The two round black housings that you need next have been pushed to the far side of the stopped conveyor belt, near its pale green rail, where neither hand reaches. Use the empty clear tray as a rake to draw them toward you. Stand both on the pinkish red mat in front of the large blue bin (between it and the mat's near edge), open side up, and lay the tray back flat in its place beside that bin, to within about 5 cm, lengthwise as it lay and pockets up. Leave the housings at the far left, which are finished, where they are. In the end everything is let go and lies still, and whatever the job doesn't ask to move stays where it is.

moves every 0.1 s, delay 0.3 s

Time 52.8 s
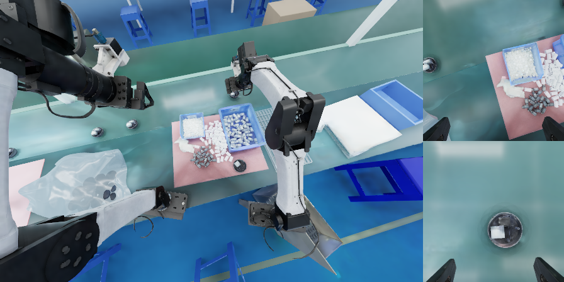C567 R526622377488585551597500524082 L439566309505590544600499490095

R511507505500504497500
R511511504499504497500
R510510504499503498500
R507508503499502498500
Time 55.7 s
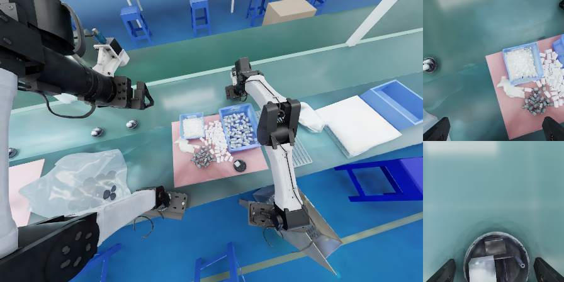C567 R528638385492584554598497520082 L439566309505590544600499490095

R500502501
hold
hold
hold
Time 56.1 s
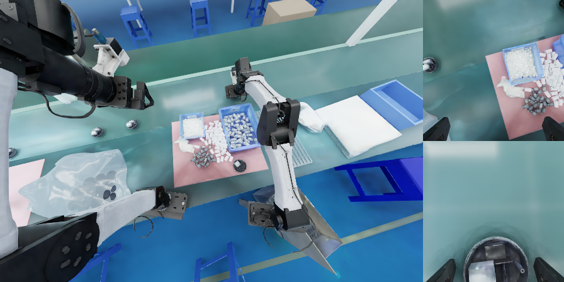C567 R528638386491583555598497520082 L439566309505590544600499490095

R500501499499500500460
R500501499499500500460
R500501499500500500460
R500501498499500500460
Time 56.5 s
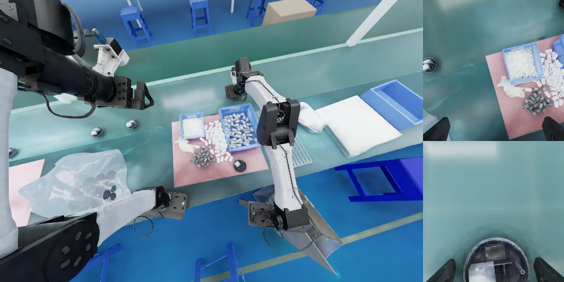C567 R528639387491583555598497520061 L439566309505590544600499490095

R500500498499500500460
R500500498499500500460
R501492497
R501484495500500500490
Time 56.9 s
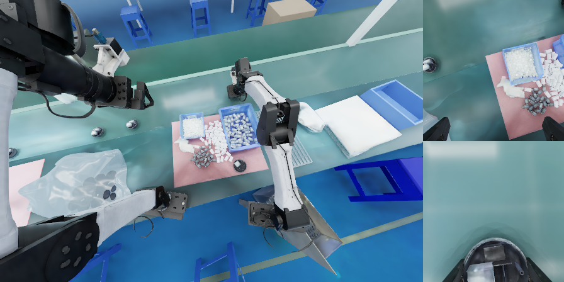C567 R528639387491583555598497520060 L439566309505590544600499490095

R502466492501500500490
R503448488502500500490
R504426484503500501490
R504408483506499501490
R506409471507496501490
R509421456506493501490
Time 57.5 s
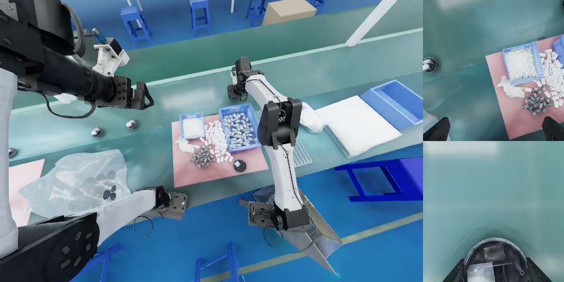C567 R528631383491584554598497520060 L439566309505590544600499490095

R512442442503488500490
R512453441505485500490
R511462441506482500490
R509467439507480501490
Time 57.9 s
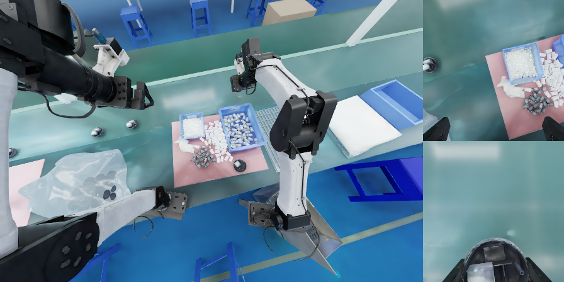C567 R531612368487584553597499525060 L439566309505590544600499490095

R507470439507478501490
R507473438507477500490
R506478437507476500490
R506483435506476499490
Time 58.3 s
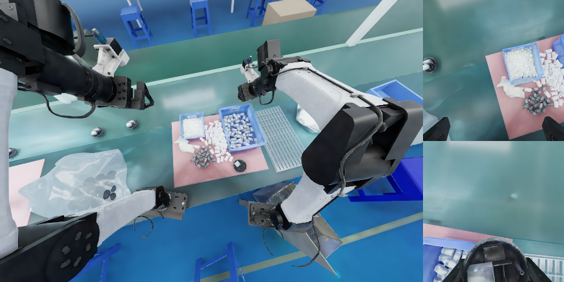C567 R535607348479585549592500538060 L439566309505590544600499490095

R506487433504476499490
R506490430503475499490
R506495427502475499490
R506499423501475500490
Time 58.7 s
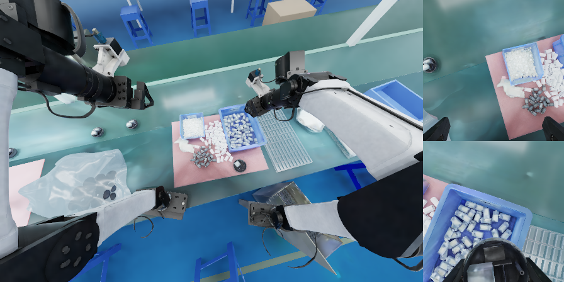C567 R539604328470583546583499555060 L439566309505590544600499490095

R505503422501475500490
R505506422500475500490
R503513423500475501490
R502518424500476501490
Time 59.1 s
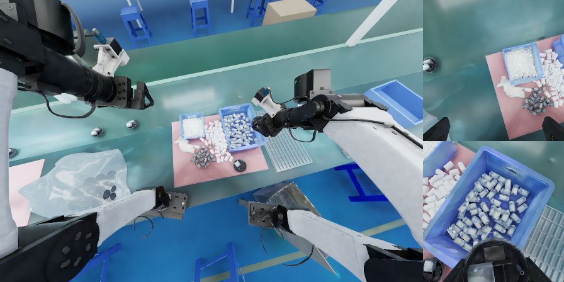C567 R543603307463583541571498570060 L439566309505590544600499490095

R498534439500479502490
R494545455500482502490
R490554477501487502490
R491555494503491501490
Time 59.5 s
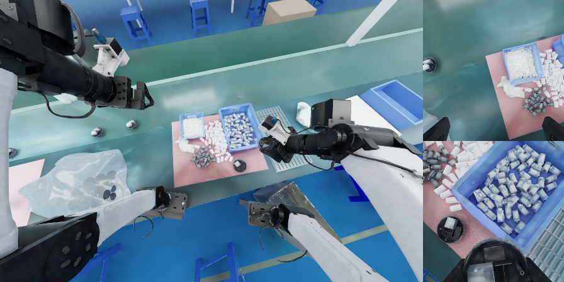C567 R546612284456584532557499582060 L439566309505590544600499490095

R493546506506494501490
R494538511507496501490
R495525511508496501490
R495518509507496501490
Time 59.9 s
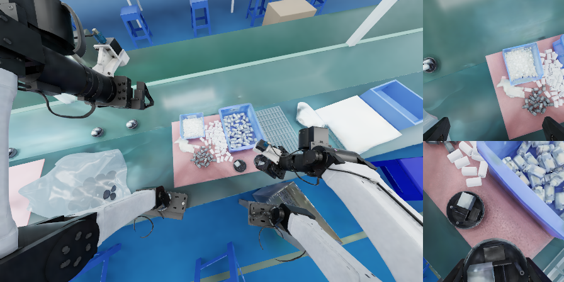C567 R544629279453585525552504585060 L439566309505590544600499490095

R495508506506497501490
R494503502504497502490
R493500498503497502490
R493500496501497502490
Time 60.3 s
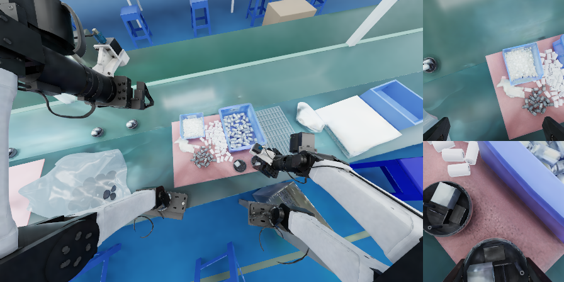C567 R545637282454584528551499586060 L439566309505590544600499490095

R492500493500497502490
R493500493499497502490
R494500494499497502490
R496498496
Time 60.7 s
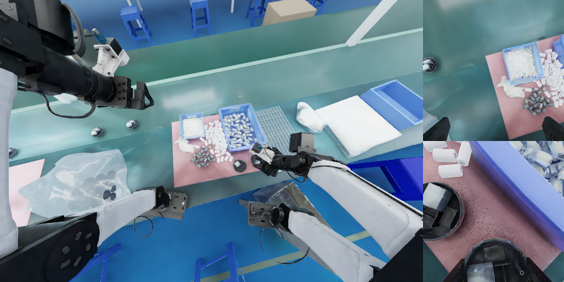C567 R544637283454584530551497586060 L439566309505590544600499490095

R497499496
R498499497
R500500498
hold
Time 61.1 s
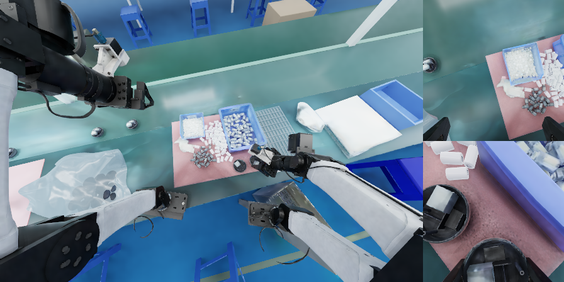C567 R543637282452583529549497587060 L439566309505590544600499490095

hold
hold
hold
hold
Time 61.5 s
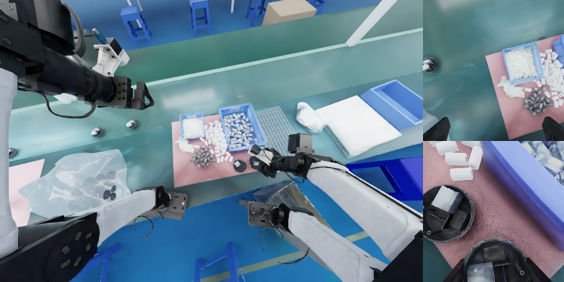C567 R543637282452583529548498588060 L439566309505590544600499490095

R501500501500501500517
R501500501500501500517
R501500501500501500515
hold
hold
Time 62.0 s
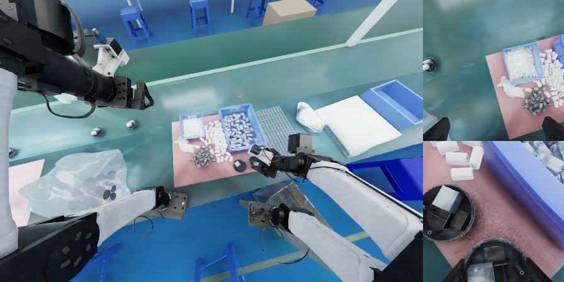C567 R543637282452583529548498588075 L439566309505590544600499490095

hold
R501492500
R501485499
R503469499
R505456501
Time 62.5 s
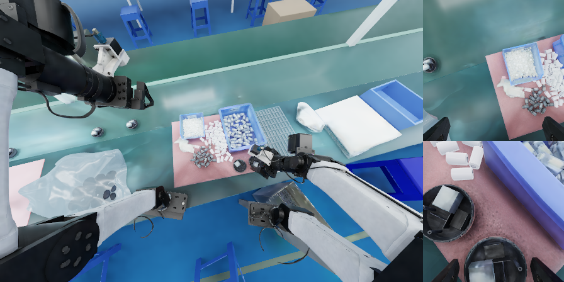C567 R543636281452583528548498588075 L439566309505590544600499490095

R511444501500503500500
R514440496498504500500
R522444495495510500506
R528449495494515499506
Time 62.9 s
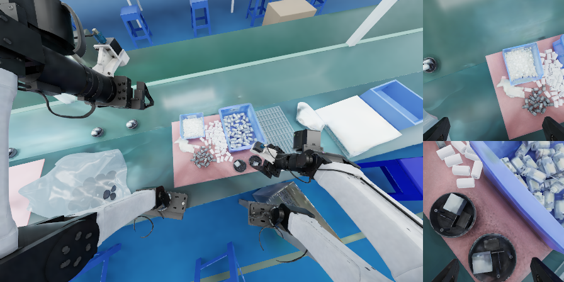C567 R544625283453582532550495587075 L439566309505590544600499490095

R533459497493519499509
R535465499492521498506
R534472500492521498507
R533477502493520497500
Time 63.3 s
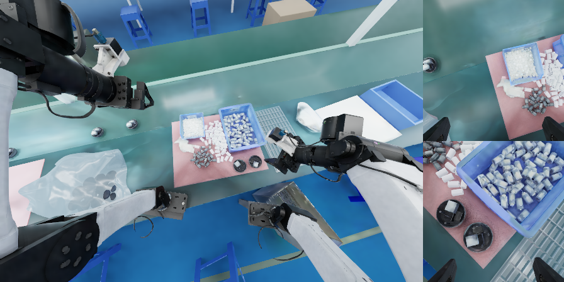C567 R554607285458582538561494579083 L439566309505590544600499490095

R527484501493517498500
R522488501494514498500
R514493500496510498500
R510497499497506498500
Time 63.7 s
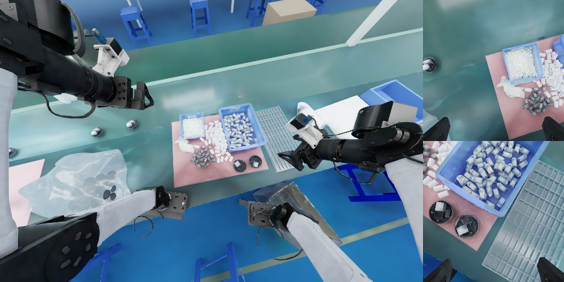C567 R564598286467584542575496566090 L439566309505590544600499490095

R507498499498504498500
R507498500498503498500
R507498500499503497500
R507497501499502497500
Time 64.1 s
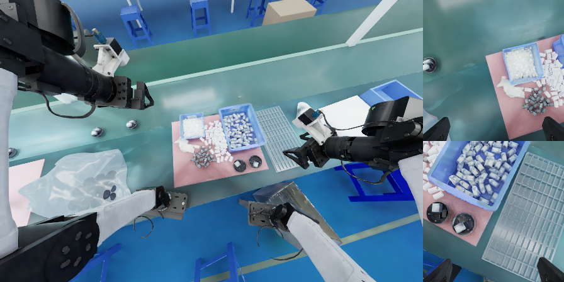C567 R566597286469585542579499561090 L439566309505590544600499490095

R506497501500502498500
R504498501
hold
hold
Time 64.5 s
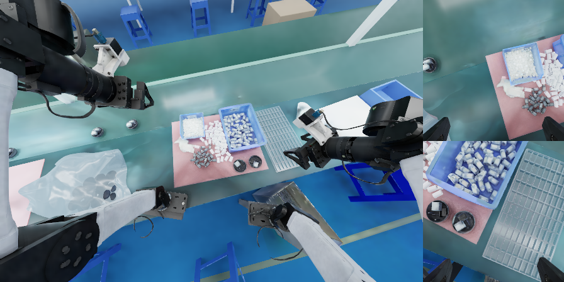C567 R567597286471586542580498560090 L439566309505590544600499490095

hold
hold
hold
hold
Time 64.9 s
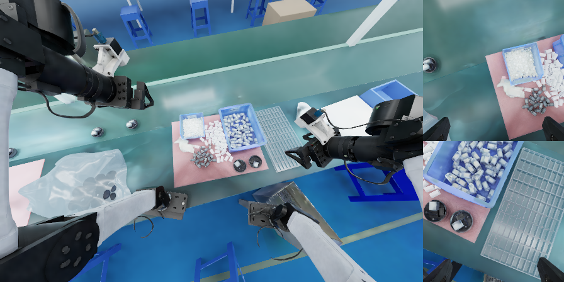C567 R567597286472586542581498559090 L439566309505590544600499490095

hold
hold
hold
hold
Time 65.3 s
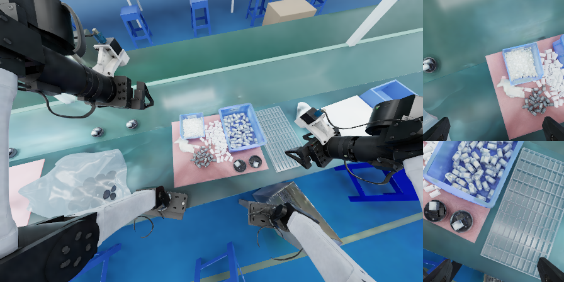C567 R567597286472586542581498559090 L439566309505590544600499490095

hold
hold
hold
hold
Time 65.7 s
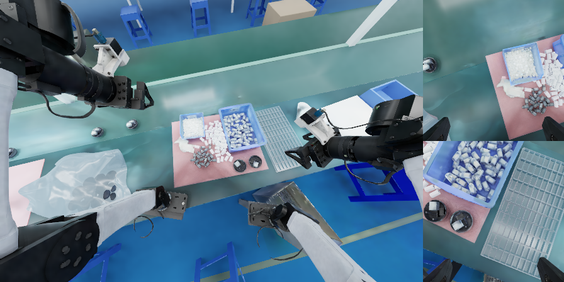C567 R567597286472586542581498559090 L439566309505590544600499490095

done
